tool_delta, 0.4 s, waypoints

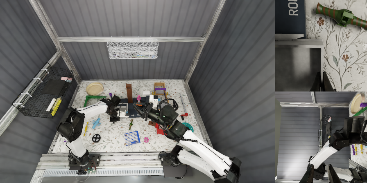R -14 536 331, -86 -1 51, -1 100 0, 24. L -160 856 397, 23 97 0, 4 -1 -100, 3. Camera 894, -1 78 63, 100 1 0

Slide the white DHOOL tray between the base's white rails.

R500500500500500500499 L503497497500501502497
